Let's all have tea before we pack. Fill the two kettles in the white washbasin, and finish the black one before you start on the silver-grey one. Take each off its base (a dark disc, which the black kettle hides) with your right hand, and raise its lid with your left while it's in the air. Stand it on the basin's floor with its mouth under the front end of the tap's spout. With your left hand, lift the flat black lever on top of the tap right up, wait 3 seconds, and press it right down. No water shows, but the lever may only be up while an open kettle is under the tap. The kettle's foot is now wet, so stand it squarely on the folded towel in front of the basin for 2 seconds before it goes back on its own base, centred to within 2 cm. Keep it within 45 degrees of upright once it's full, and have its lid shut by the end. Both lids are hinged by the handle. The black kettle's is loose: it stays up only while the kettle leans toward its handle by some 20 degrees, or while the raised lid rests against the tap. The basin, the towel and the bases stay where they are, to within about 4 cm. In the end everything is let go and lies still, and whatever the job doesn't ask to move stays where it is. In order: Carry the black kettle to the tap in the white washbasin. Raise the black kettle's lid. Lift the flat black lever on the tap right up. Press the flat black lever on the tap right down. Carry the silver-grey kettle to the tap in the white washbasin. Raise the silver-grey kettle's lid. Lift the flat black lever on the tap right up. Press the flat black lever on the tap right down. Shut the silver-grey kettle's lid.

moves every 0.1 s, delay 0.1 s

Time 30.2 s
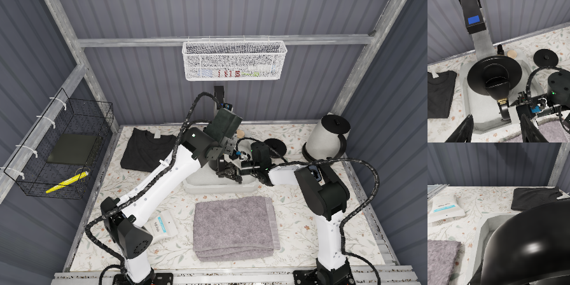C550 R501695377402519499499500600019 L504644379510563577596515475054

R501500498499499500490 L491480509518520513500
R499499492497497501490 L492480507518521513500
R499499492497497501490 L493483507517522513500
R499499493497497501490 L494485507516522513500
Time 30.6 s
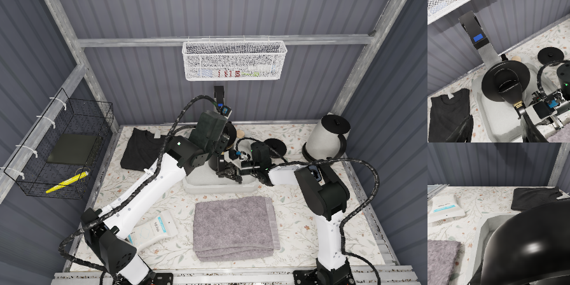C550 R501695377402519499499500600019 L499640379517553583586532461054

R499499493497497500490 L494487507516522514500
R499499494497497500490 L495488506516522514500
R499499493497497500490 L495488505516522514500
R499499494497497500490 L495488504515522513500
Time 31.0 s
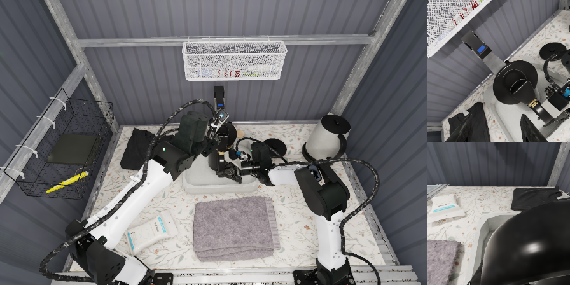C550 R501695377402519499499500600019 L494637380527545585572549451054

R499499494497497500490 L496488504515523513500
R499499494497498500490 L497489504515523513500
R499499494497498500490 L499492506515524512500
R500499494497498500490 L501493508516525511500
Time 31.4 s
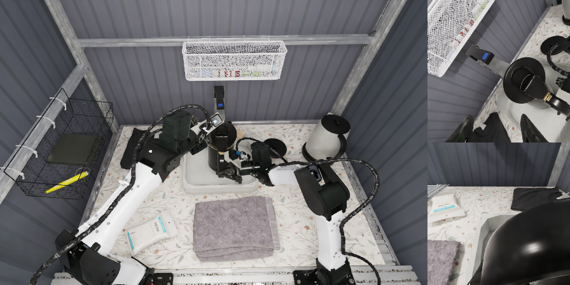C550 R501695377402519499499500600019 L490634382537539584554564446054

R500499495497498500490 L505496514516525510500
R500499495497498500490 L509498518517526508500
R500499495497498500490 L514501524517526506493
R501499496497498500490 L517509530516526506493
